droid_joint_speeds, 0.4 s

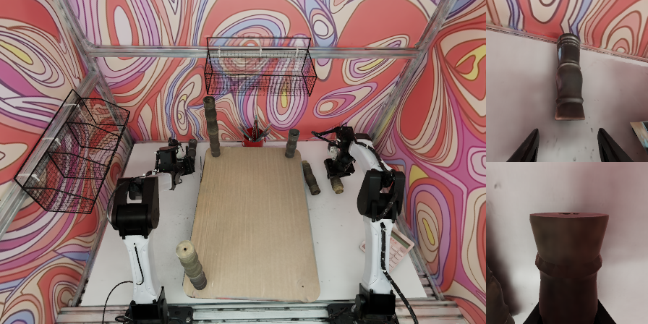R joints -4 142 125 -66 -1 -7, 505 -335 35, 11 1 -99, 5 -100 0, 35. L joints 1 125 77 12 9 -12, 572 286 52, 79 -15 -60, 2 -96 26, 55. Camera -112 61 894, 63 -2 -78, -2 -100 1

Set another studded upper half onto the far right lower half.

[-0.07, -0.47, -0.37, 0.30, -0.49, -0.23, 0.68, 0.00, 0.00, 0.00, 0.00, 0.00, 0.00, 0.38]
